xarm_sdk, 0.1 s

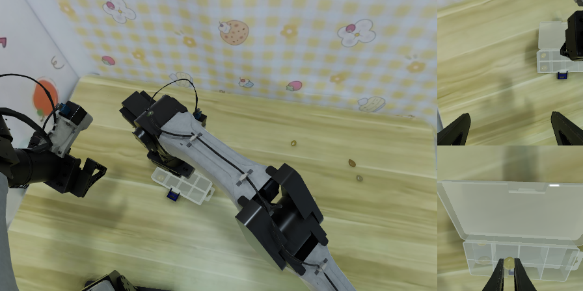R 297 162 47, 3 5 -100, -37 -93 -6, 13. L 250 329 169, 43 -19 -88, -39 -92 1, 91. Camera 61 10 723, 40 9 -91, 11 -99 -5
right.set_servo_cartesian([297.4, 162.1, 47.1, -176.8, -0.6, -21.7])
right.set_gripper_position(117)
left.set_servo_cartesian([250.4, 328.8, 169.1, 179.6, -27.8, -22.5])
left.set_gripper_position(841)

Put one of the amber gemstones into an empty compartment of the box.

right.set_servo_cartesian([301.3, 171.7, 54.3, -175.1, -1.4, -22.2])
right.set_gripper_position(0)
left.set_servo_cartesian([250.5, 328.8, 169.1, 179.5, -27.7, -22.4])
left.set_gripper_position(846)
